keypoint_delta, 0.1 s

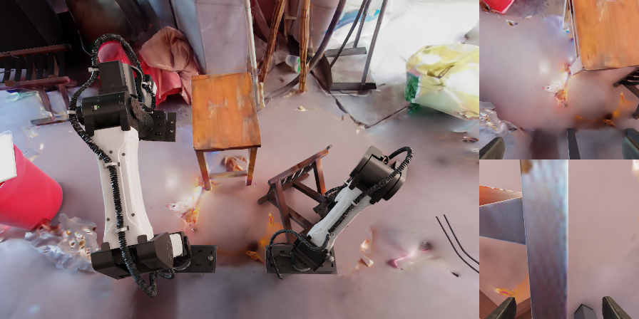R 330 1035 268, 13 99 8, 50 1 -87, 70. L -219 578 381, 0 89 45, 100 1 -2, 94. Camera 821, 0 89 45, 100 0 0

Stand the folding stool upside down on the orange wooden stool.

R507506508507497502504500511
